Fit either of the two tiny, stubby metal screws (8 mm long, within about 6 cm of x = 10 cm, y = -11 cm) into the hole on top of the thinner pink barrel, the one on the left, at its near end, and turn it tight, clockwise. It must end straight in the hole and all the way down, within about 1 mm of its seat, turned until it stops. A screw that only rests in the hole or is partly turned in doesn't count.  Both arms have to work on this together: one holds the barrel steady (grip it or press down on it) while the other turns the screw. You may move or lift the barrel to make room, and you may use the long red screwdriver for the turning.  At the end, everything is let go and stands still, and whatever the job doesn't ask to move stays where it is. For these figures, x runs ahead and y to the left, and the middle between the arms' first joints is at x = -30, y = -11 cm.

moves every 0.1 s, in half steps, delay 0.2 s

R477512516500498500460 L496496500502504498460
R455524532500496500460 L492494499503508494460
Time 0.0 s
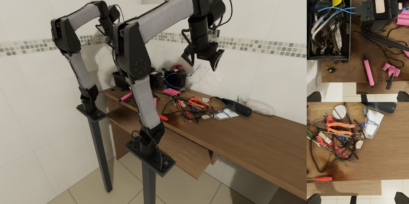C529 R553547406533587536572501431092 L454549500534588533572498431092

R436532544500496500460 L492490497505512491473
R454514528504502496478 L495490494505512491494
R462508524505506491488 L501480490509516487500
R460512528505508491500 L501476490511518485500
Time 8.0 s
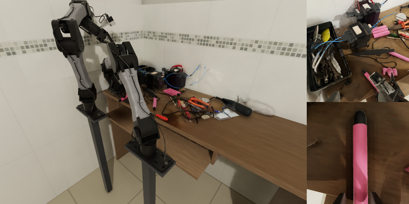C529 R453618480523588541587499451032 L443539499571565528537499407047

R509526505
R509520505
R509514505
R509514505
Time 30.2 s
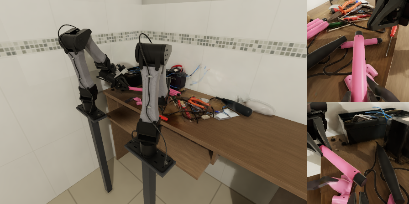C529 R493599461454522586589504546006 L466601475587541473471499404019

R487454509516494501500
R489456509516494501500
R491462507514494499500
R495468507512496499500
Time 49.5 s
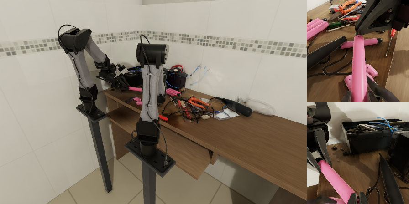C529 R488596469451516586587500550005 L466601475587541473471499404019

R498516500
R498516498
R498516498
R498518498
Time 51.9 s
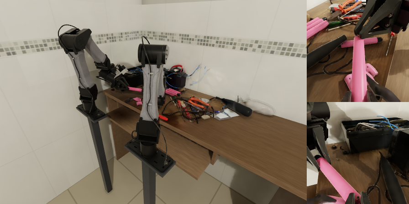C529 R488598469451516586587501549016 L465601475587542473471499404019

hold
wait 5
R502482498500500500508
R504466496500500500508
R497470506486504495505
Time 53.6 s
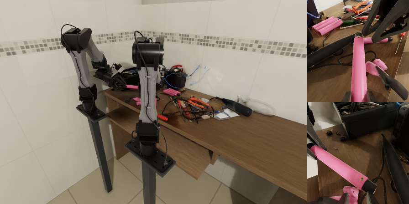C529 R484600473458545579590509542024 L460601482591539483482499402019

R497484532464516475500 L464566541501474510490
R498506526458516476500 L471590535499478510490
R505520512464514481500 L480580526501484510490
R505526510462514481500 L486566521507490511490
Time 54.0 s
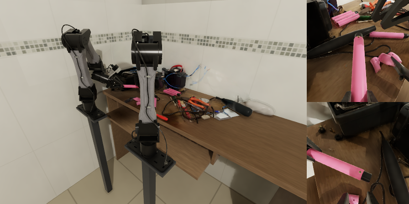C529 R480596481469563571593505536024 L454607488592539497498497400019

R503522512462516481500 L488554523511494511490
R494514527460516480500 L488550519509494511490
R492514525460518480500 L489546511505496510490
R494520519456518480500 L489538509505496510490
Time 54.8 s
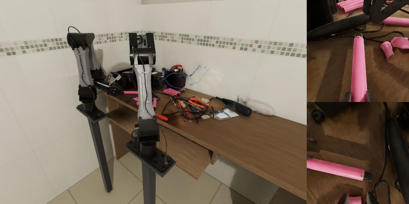C529 R475605489490591540597501523024 L453617491592539501502499400019

R509518485470512485500 L490530503501498510490
R511514483475510488500 L490532503501498510490
R508506495483508489500 L490530503503498510490
R506508497489506493500 L490526505503498510490
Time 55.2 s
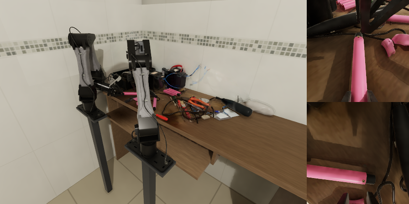C529 R474609490497597526598498519024 L453618491592539501502498400019

R506508495491504493500 L490522505505498512490
R504506502495502494500 L492522503503498510490
R503506508 L492522503503498510490
R503508508 L492522501503498510490
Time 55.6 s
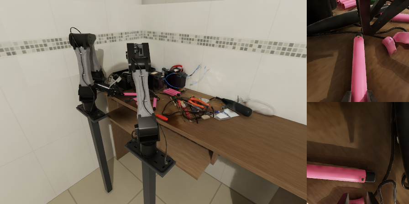C529 R475612490500598519599497516024 L453619491592539501502498400019

R503506508 L492520501501498510490
R503504510 L492516501501498510490
R503502510 L494512503499498508490
R503500508 L494512501499498508490
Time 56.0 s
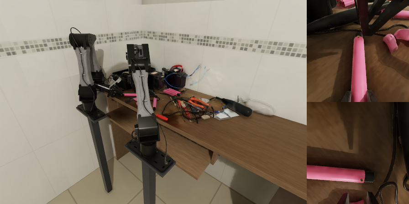C529 R475613490500598518599497516024 L453620491592540502502500400019

R503500510 L494512501499498508490
R503498510 L494512501499498508490
R501498508 L494510501501498508490
R501496508 L494508501501500506490
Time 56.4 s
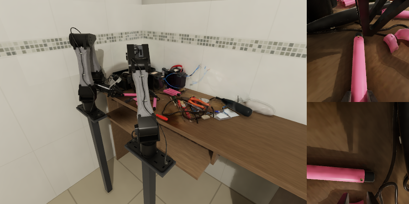C529 R475614490501598518599496516024 L453620491592540502503499400019

R499492508 L496508500
R499494506 L496506500
R500496504 L498504500
hold
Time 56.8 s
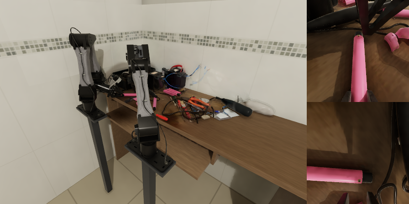C529 R475614491502598519599495516024 L452621491591541503503499400019

hold
hold
R500506504500500500492
R501512510500500500491
R501516510500500500495
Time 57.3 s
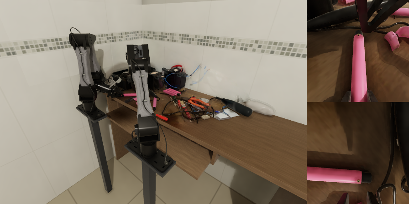C529 R475614491502598519599495516021 L452621491591541503503499400019

R501516506
R500512504
R503510506
R501512506
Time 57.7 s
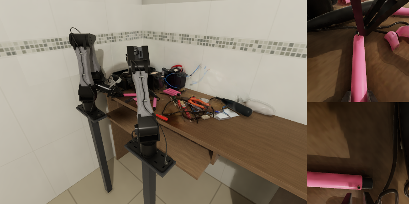C529 R475616491502598518599495516016 L452621491591541503503500400019

R501514508
R501516506
R503516506
R503516506
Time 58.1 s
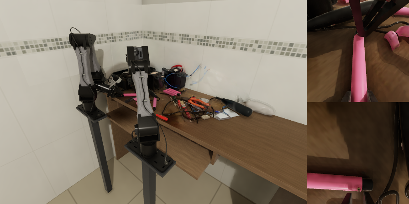C529 R475617492502598518599495516016 L452621491591542503503500400019

R503518506
R502518504
R502518502
R504514500
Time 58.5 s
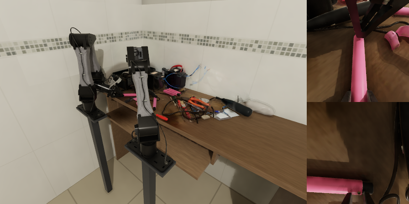C529 R475617492502598519599495516016 L452621491591542503503500400019

R502510502
R504508502
R504508500
R504508498
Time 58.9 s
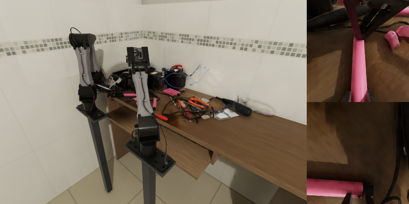C529 R475618493502598519599495516016 L452621491591542503503500400019

R504506498
R502506498
R502506498
R500506496
R502506498
R500506498
R502506498
R500506498
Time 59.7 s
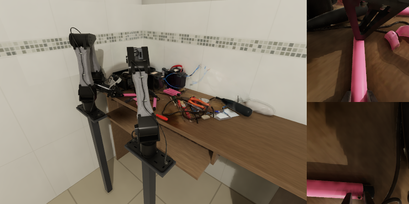C529 R475618493502598520599495516016 L452621491591542503503500400019

R502506498
R500506496498500500495
R500506496498500500495
R502506498498500500494
R500506496498500500495
R500506496498500502495
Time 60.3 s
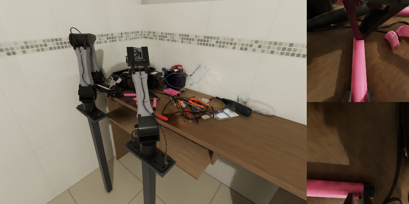C529 R475618493502598520599494516010 L452621491591542503503500400019

R496506496498500504495
R496506496
R496506496
R496506496
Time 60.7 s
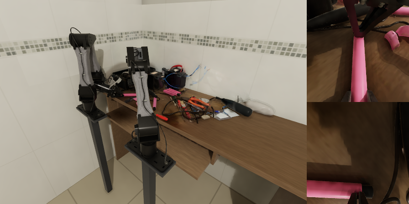C529 R475618493503598520599493516005 L452621491591542503503500400019

R496506496496498504506
R496506496
R496506496
R496506496
R496506496
R496506496
R498506496
R498506496
R496506496
R496506496
R498506496499542512500
R498506496500584520500
R498506496501618528500
R496506496501638532500
R496506496501646534500
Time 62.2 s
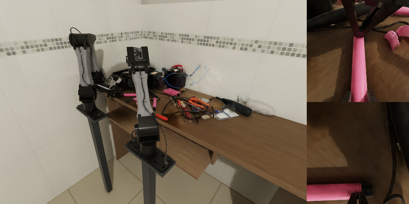C529 R475618493503598520600498496005 L452621491591542503503500400019

R494506497501652536500
R494506497501656538500
R494506499501658538500
R494506499503660538500
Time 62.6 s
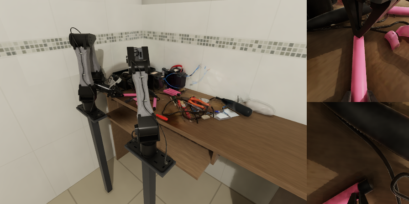C529 R476618493503598520570513430005 L452621491591542503503500400019

R492506499503660538500
R492502499503618528500
R492500499502578520500
R492500501501544512500
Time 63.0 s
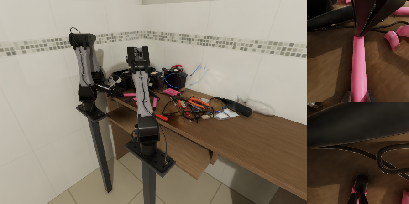C529 R476618492503598521507520402005 L452621491591542503503500400019

R492500501501526508500
R492500501501516506500
R492500501500512504500
R492500501500510504500
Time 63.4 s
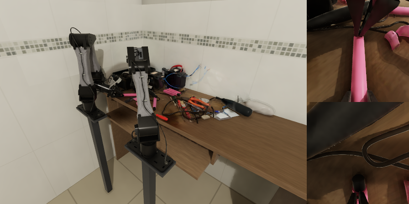C529 R476618492503598521492521403005 L452621491591542503503500400019

R494500501500506504500
R496500500
hold
R496500500
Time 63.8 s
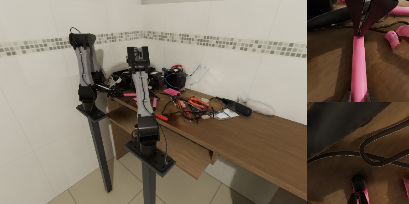C529 R476618492503598521487521403005 L452621491591542503503500400019

hold
hold
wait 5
R496500500500498500516
R498500500500498500516
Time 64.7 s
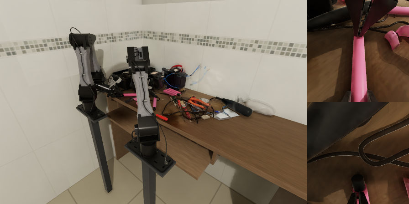C529 R476618492502598521486521403005 L452621491591542503503500400019

R498500500500498500511
R502502496
R504502496
R506502495
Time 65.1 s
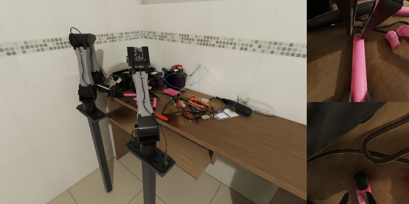C529 R475618493501598522485522404020 L452621491591542503503500400019

R504500496
R504500496
R501466490
R496430482
R490408477
R484388479
R486404483
R493424485
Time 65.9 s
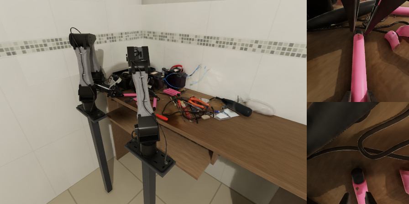C529 R475615492501598520486520403020 L452621491591542503503500400019

R499440486
R501442492
R500440498508502499500
R500440500508502501500
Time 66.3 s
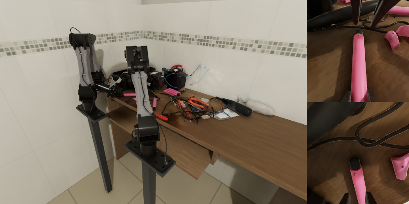C529 R473611490501598517487517402020 L452621491591542503503500400019

R500444502508502501500
R500454500508500499500
R500464500506500499500
R500478502
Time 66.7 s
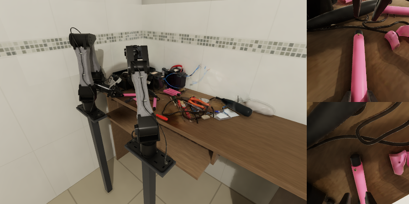C529 R473607490501598519487519403020 L452621491591542503503500400019

R500494502
R502506502
R504508502
R502508502
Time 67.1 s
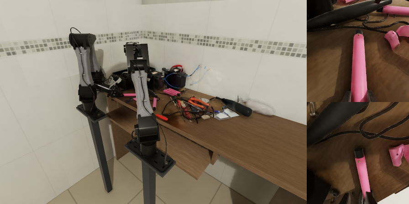C529 R473603490500598521487521403020 L452621491591542503503500400019

R502506502
R502506500
R502506502
R502506502
R502506502
R502506502
R502506500 L500502500500498500518
R500506500 L500502500500498500518
R500506500 L500500500500500500516
R500506500
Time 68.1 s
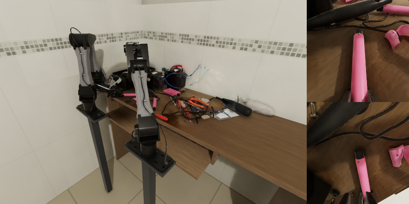C529 R473603490501598521487521403020 L452622491591542503503500400035

R500506500
R500506500
R500506500
R500506500
R500506500
R500506500
R500506500 L500478500
R500504500 L500456500
R500506500 L484414499
R500504500 L474374496497500490500
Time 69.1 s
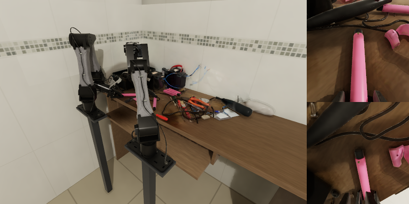C529 R473603490501598521487521403020 L451622491589545503503500400036

R500504500 L484384495498500482500
R500504500 L502416482494502476500
R500504500 L517450470490502475500
R500504500 L520458482494502474500
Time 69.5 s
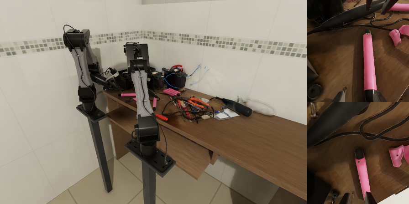C529 R473603490501598521487521403020 L445611494585553505504503400036

R500504500 L520458494500500474500
R500504500 L520458500502498474500
L520458504502496474500
L519460508504496474500
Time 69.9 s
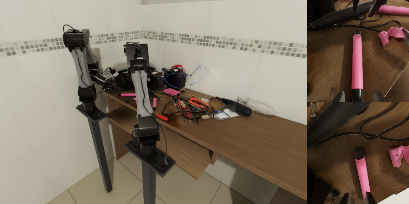C529 R473603490501598521487521403020 L445611490585553501502498400036

L517462511504496476500
L515466511504496480500
L513472509505498484500
L509478507505498488500
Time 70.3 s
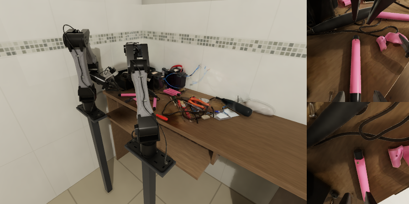C529 R473603490501598520487520403020 L446609490588548501503498400036

L507486505503498492500
L504492504
hold
hold
